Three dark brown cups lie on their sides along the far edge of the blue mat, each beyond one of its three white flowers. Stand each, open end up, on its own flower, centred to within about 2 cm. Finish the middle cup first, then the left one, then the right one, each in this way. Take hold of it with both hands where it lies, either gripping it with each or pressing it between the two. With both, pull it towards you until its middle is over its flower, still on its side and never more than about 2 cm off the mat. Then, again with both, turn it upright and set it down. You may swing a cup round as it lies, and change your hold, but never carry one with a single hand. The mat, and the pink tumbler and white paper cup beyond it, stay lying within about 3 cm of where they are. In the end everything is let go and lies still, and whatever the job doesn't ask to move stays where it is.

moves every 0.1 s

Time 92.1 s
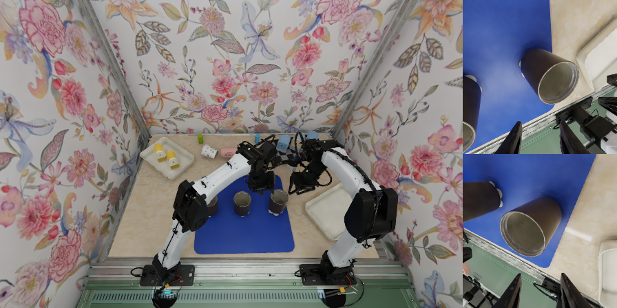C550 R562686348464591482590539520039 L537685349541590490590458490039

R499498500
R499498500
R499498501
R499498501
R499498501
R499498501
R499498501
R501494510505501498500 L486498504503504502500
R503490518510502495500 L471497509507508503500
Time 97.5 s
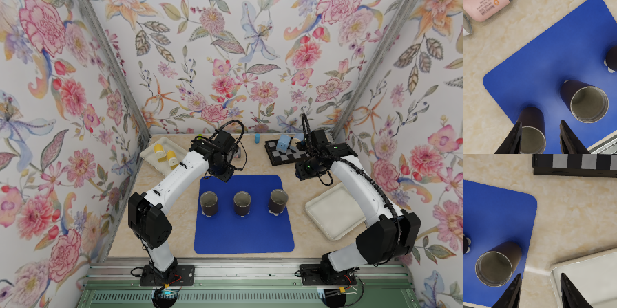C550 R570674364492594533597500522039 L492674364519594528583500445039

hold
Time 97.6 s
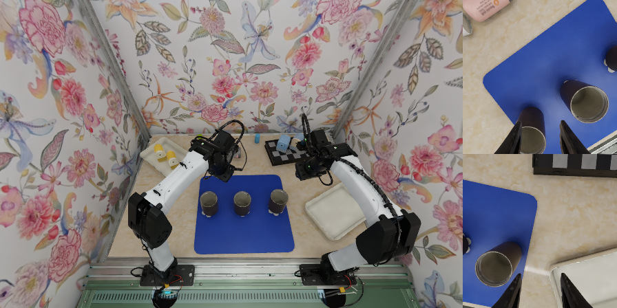C550 R570674364492594533597500522039 L492674364519594528583500445039

done
